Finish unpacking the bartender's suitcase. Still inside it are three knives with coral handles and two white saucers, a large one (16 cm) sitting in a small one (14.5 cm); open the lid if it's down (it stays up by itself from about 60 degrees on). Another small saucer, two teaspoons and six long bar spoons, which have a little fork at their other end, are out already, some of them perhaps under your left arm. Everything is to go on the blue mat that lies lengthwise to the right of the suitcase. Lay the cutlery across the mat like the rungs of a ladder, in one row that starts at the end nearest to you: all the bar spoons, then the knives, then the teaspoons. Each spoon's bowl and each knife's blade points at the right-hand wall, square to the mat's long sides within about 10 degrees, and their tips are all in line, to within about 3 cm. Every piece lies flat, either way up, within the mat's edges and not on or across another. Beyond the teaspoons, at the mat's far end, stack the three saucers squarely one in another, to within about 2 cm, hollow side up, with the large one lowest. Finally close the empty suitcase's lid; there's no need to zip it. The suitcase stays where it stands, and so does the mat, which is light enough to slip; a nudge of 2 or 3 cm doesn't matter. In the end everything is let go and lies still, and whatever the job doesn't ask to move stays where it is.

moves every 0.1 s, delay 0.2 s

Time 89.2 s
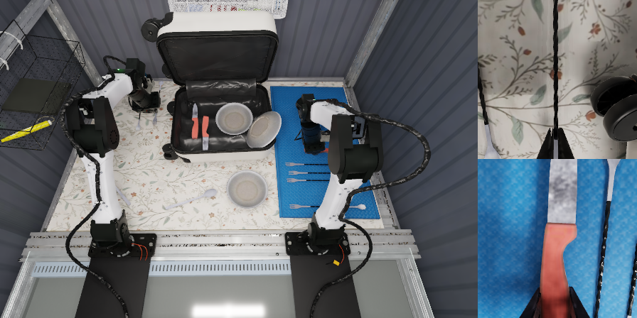C559 R576702379534594503506501400024 L417696424510595528599489501005

R502508490496501500490
R503508489496501500490
R502508489496501500490
R502506490497501500490
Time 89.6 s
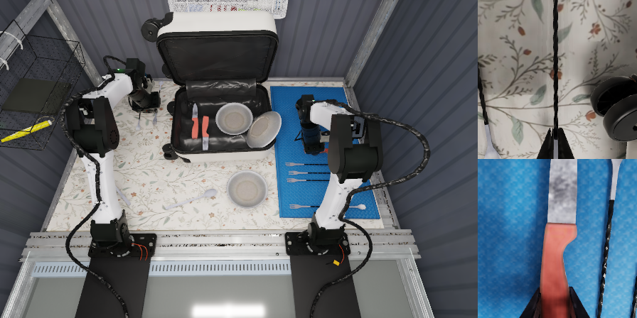C559 R576702380534594504506501400024 L417696424510595528599489501005

R502504493
R501502496
hold
hold
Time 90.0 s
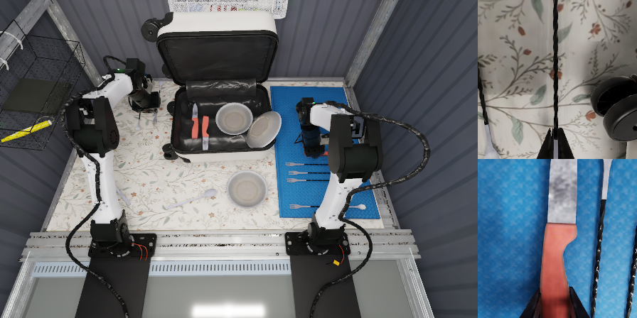C559 R576704377535594501506499400024 L417696424510595528599489501005

hold
R500499500500500500514 L500494490499501500495
R500499500500500500513 L501488479498503500495
R500499501500500500511 L501480467497504499495
L502470460498505499495
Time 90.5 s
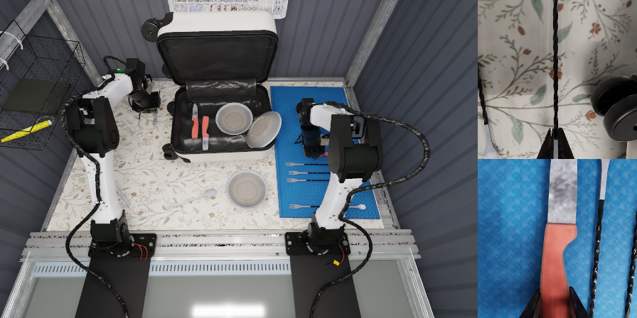C559 R576704377535594500505499400030 L417696423510596527599489501005

L502468466499505499495
R500495501 L504470465500506499495
R500491501 L506475463499506498495
R500487502 L507478457497507498495
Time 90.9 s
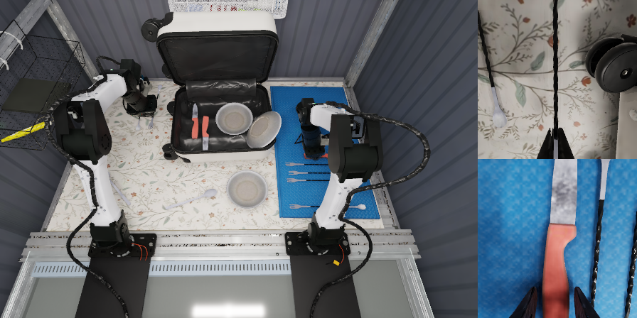C559 R576704377535594500505499400036 L417689413512596525599489497005

R500483502 L510475458498507498495
R500478503 L513474459500508498495
R500476502 L515474457500509498495
R500478501 L513482467500508498495
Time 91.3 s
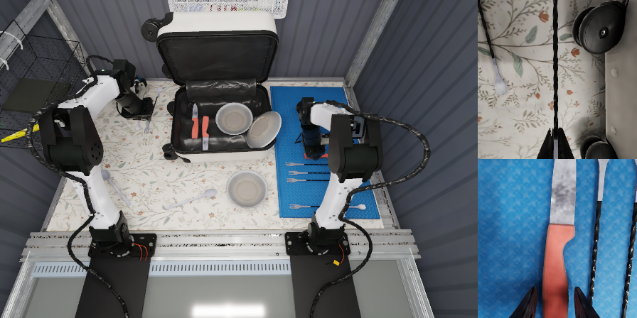C559 R576703377535594500505498400036 L418682402514596523599487492005

R494474498502498502500 L517483468500509498495
R488470496502496504500 L522485466500511498495
R483466495502495506500 L526484460500512498495
R485470497502495505500 L522485468501510498495
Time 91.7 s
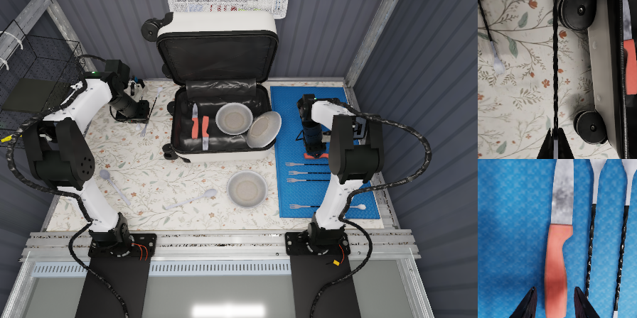C559 R576699377534594499505497400036 L421675392517596524598487486005

R479470494501493506500 L524486469501511498495
R474470490500491507500 L526489468501512498495
R469466488500490509500 L531491462500514498495
R474469491501491508500 L526492468500512498495
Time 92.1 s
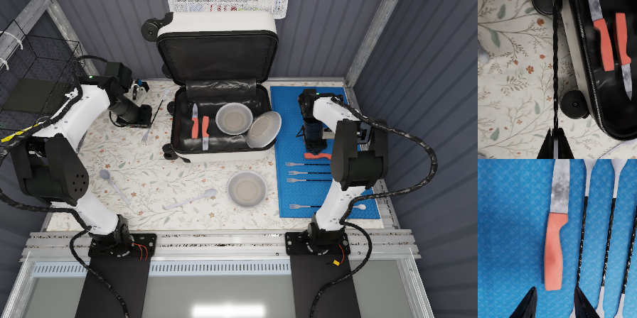C559 R572693375529596501508499400036 L427669383520595525596486476005

R473469489501491508500 L526492470500512498495
R470470486501490509500 L528496469500513498495
R465467484501488510500 L534498463499515498495
R470470487502490508500 L528498469499512498495
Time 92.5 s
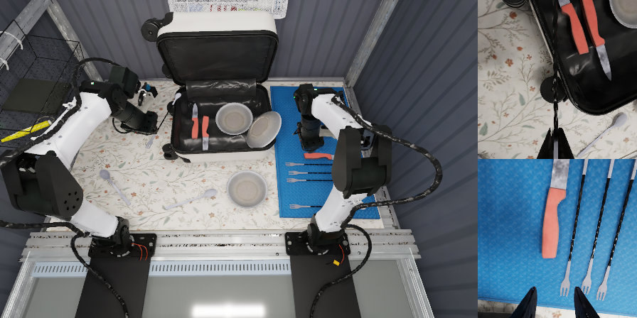C559 R565686373522597504515500401036 L435665374524594524592486464005

R470469487502490509507 L527498471500512498495
R468471484501490509507 L529500470500513499495
R463468482501489511500 L533502465500514499495
R469472485502490509500 L527501471500512499495
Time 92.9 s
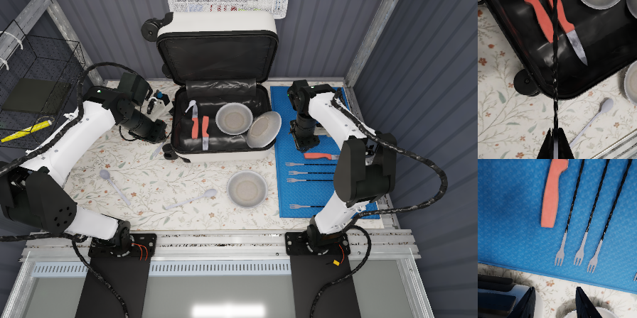C559 R556679369514599506523503403040 L444664365528593521586485452005

R468472484502491510500 L525503473500510499495
R466473483502490510500 L527505472499511499495
R460471481502489511500 L532507468499512499495
R469475485503492509500 L525505477500509499495
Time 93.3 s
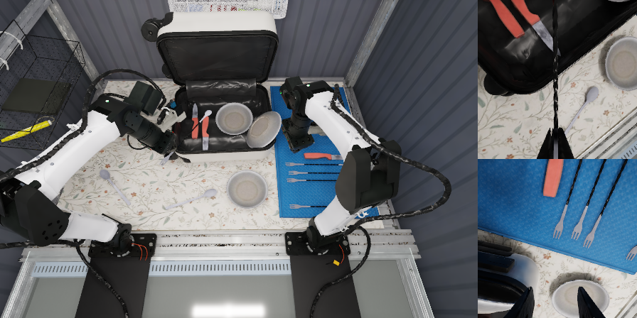C559 R547673365505600508532506405042 L454663356532593518578485439005

R468477484502492510508 L524506479501508499495
R465479483502492511508 L526508479501508499495
R459478482502490512500 L529511475501510500495
R455479482503489513500 L530514474500510500495
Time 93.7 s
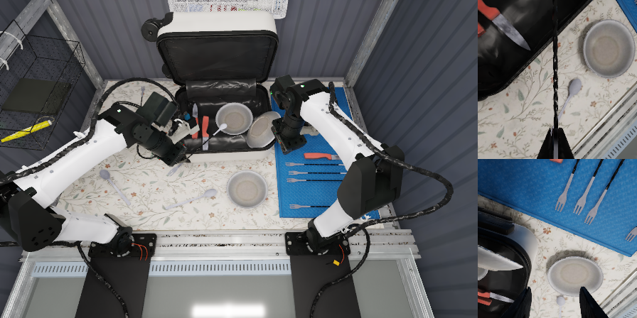C559 R537668361497600508540509409048 L462665347534593512569484430005

R454482482503489513500 L529515478500509501495
R457486484502491512500 L525516482500507501495
R455492488502491511500 L523519486499505502495
R454498491502491511500 L519524488498504504495
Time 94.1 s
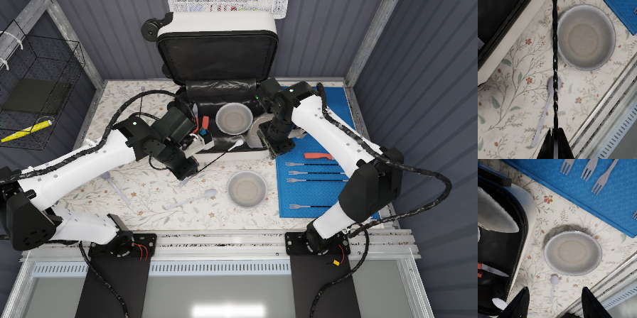C559 R525665355488599506549512414050 L472668338535593507559484421005

R458500493501492510500 L516523491498503504495
R460510495499492509500 L510517495499501503495
R464516496498493507500 L505510499
R468518496498493506500 L502507501
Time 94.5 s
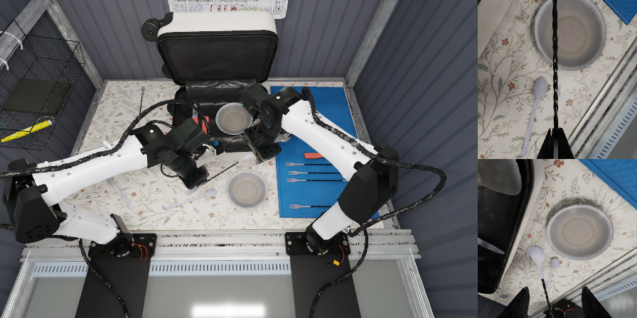C559 R513666351480598505555516418050 L477673334533594503554484417005

R475515498499495505500 L502506500
R482511500500497504500 L501507500
R486511500501498504500 L501507500
R487513499501498503500 L501506499
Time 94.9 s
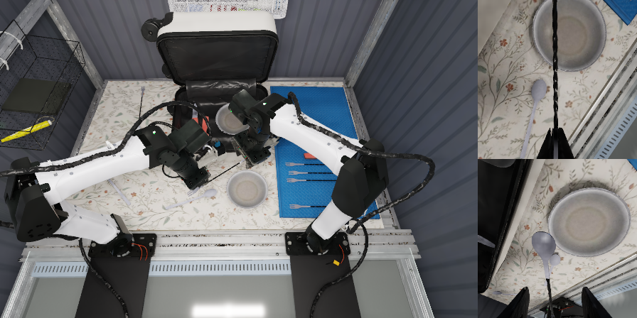C559 R506671350477597501559515420050 L478673334533594503554484417005

R488513499501498503500 L501504500
R488510500501498503500 L501502500
R488508500501498503500
R489508500501498503500
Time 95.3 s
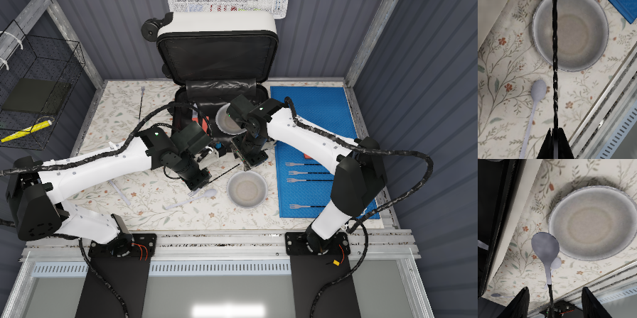C559 R505675350477597502558515420050 L478675334532595503555484418005

R489509499500498502500
R490507499500498502500
R491505499500498502500
R492504498501498502500
